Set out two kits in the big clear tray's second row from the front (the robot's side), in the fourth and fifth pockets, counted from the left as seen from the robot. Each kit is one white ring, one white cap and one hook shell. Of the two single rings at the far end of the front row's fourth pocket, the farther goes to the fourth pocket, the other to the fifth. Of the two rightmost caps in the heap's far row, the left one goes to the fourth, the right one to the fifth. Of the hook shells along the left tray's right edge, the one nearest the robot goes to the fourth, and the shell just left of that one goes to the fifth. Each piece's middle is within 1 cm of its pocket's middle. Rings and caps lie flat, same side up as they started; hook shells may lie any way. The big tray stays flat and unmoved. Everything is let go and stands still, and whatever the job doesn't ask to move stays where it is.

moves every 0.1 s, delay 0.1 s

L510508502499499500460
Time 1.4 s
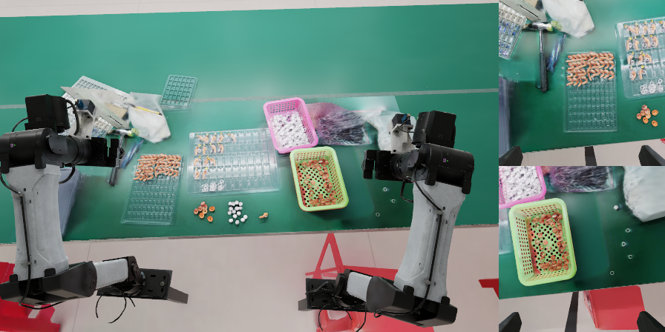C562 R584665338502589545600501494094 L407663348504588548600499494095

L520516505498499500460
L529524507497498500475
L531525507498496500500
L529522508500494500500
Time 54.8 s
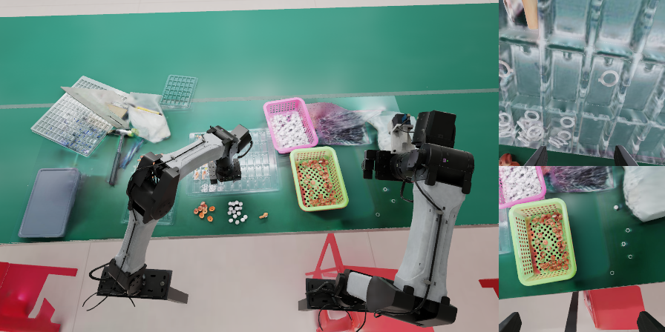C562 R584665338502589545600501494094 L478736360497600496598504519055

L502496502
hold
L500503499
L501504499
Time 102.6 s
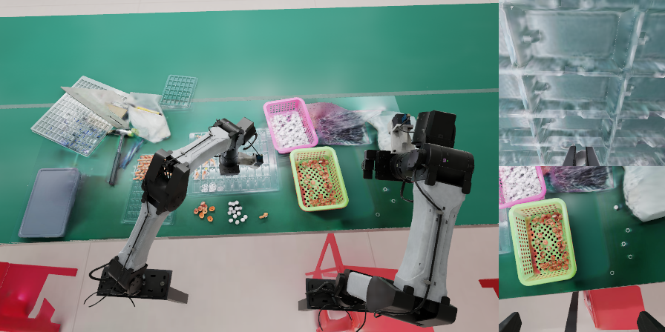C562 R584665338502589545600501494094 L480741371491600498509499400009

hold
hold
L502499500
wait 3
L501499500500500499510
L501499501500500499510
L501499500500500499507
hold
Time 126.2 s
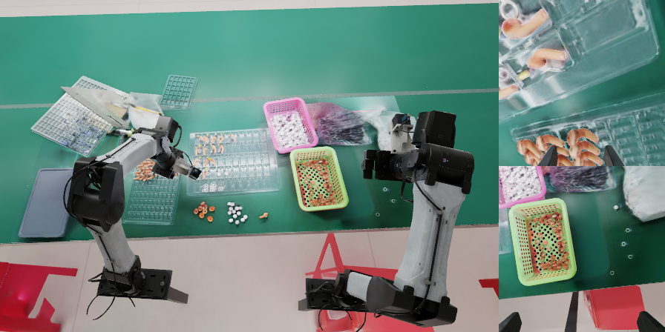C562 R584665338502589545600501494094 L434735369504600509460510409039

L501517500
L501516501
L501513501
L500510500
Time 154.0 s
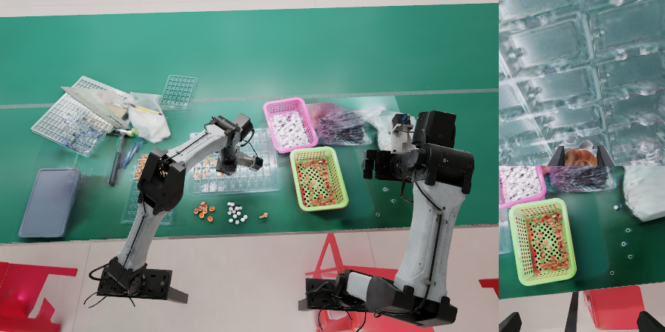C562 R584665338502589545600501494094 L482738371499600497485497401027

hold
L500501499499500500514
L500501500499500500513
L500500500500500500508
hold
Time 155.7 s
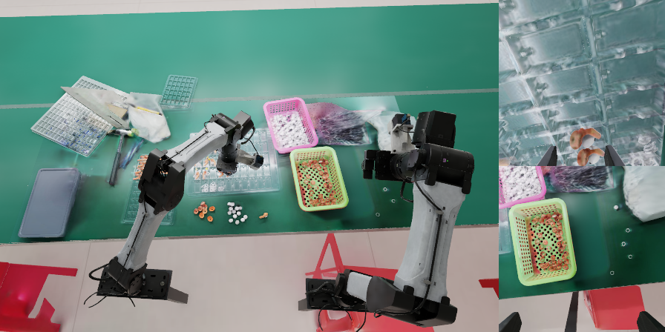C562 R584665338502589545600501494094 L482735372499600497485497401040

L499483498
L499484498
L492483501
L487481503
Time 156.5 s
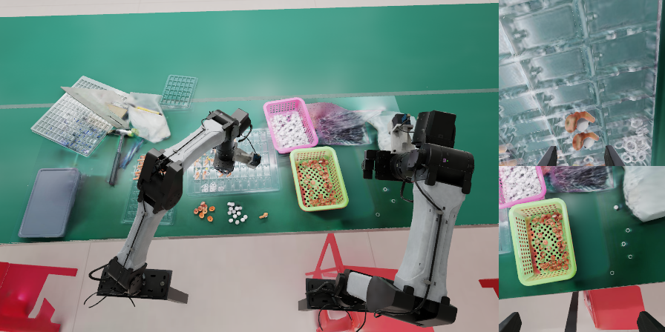C562 R584665338502589545600501494094 L479733372497600494485494401040

L487474505503501498500
L488474505503501498500
L488474506503501498500
L488474505503501498500
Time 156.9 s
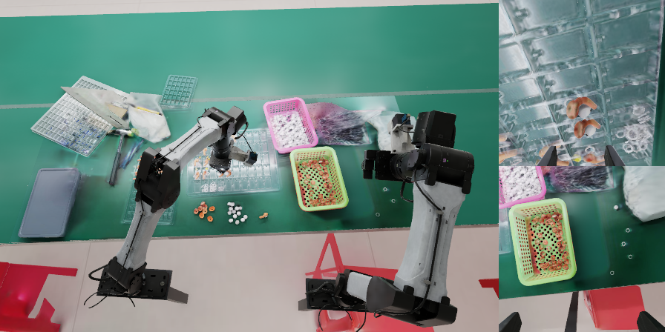C562 R584665338502589545600501494094 L476732372496600493485493401040

L489475506504500497500
L492475506504500497500
L495476505504500497500
L496478503504501498500
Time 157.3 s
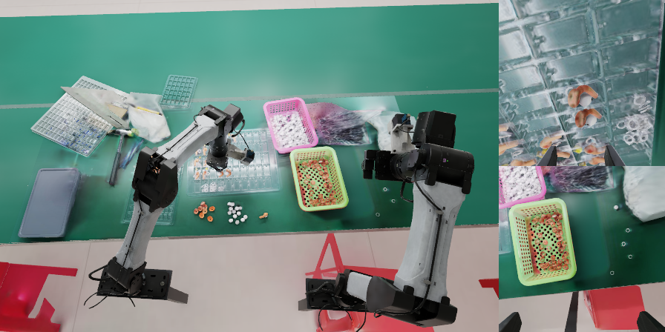C562 R584665338502589545600501494094 L474731373496600493486493401040

L497479503503501498500
L497480503503500498500
L497481503503500498500
L498486504503500498500
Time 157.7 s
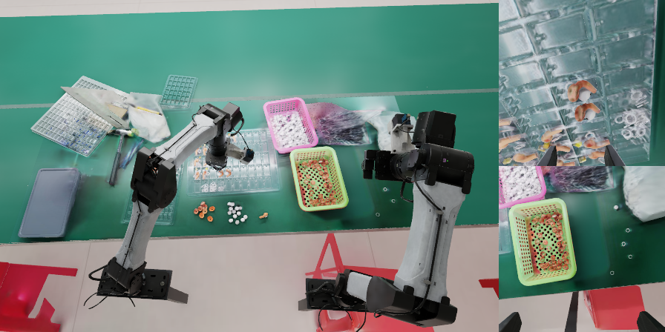C562 R584665338502589545600501494094 L474728373497600494485494401040

L499493503
hold
L501503500
L501504500
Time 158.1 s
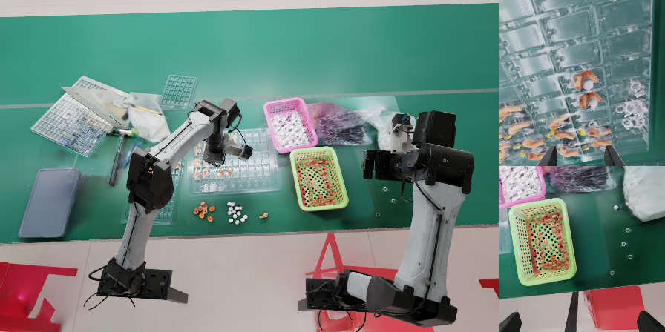C562 R584665338502589545600501494094 L473725374499600497485497401040

L501504500
L501503500
L501503500
L501503500
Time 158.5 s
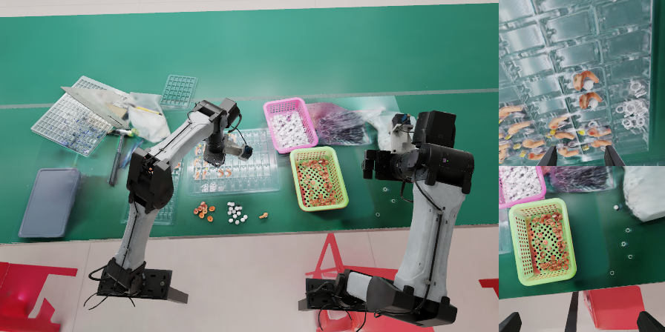C562 R584665338502589545600501494094 L473725374499600497485497401040

L501503500
L501503500
L501503500
L501503500
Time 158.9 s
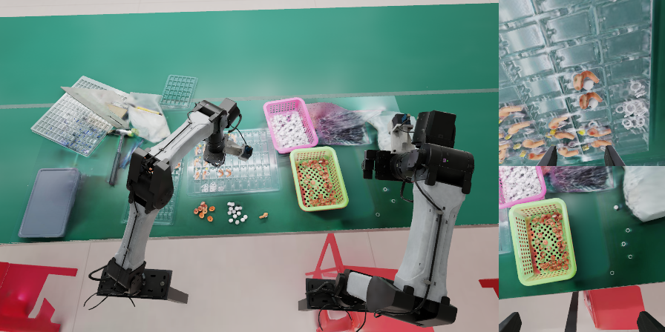C562 R584665338502589545600501494094 L473725374499600497485497401040

L501503500
L501503499
L500503499
L500503499
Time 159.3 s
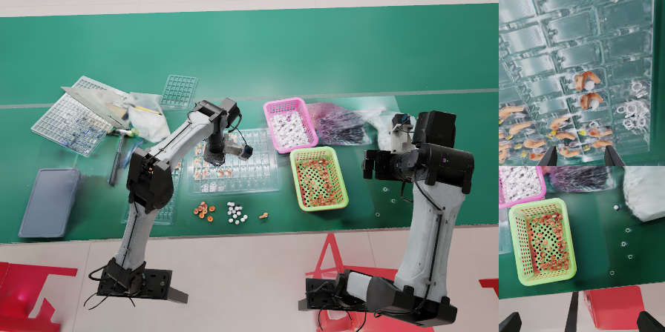C562 R584665338502589545600501494094 L473725374499600497485497401040

L500503499
L500503498
L500503498
L499503499
L499502499
done
